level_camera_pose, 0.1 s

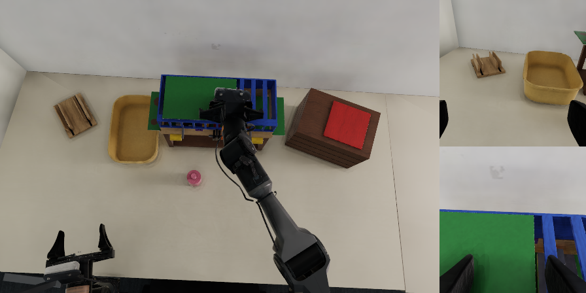R 49 731 346, -6 56 83, 100 6 3, 60. L -336 814 -3, -15 22 96, 99 -2 16, 99. Camera 1002, 3 96 28, 100 -3 0
R512683337494556583600506503060 L416703249485522596599498516099

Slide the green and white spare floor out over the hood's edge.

R511684336494556583600506504060
